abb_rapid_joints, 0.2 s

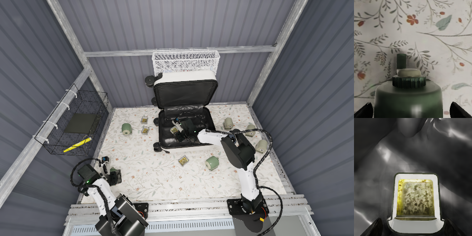R joints 37 123 81 -3 -2 0, 438 37 49, 54 46 -70, 63 -78 -2, 69. L joints 49 52 24 -39 19 36, 167 414 48, 49 6 -87, 16 -99 2, 86. Camera -124 49 873, 65 -1 -76, -4 -100 -2
T_ROB_R: MoveAbsJ [37.4,123.0,80.7,-3.2,-2.1,-0.3], vmax, fine, tool0;
T_ROB_R: g_MoveTo 68.7;
T_ROB_L: MoveAbsJ [49.2,51.7,23.6,-38.9,19.3,36.4], vmax, fine, tool0;
T_ROB_L: g_MoveTo 85.7;

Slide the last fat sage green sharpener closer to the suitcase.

T_ROB_R: MoveAbsJ [37.3,122.9,81.1,-3.7,-1.9,-0.2], vmax, fine, tool0;
T_ROB_R: g_MoveTo 67.5;
T_ROB_L: MoveAbsJ [49.4,51.5,23.1,-38.2,19.3,36.5], vmax, fine, tool0;
T_ROB_L: g_MoveTo 86.4;
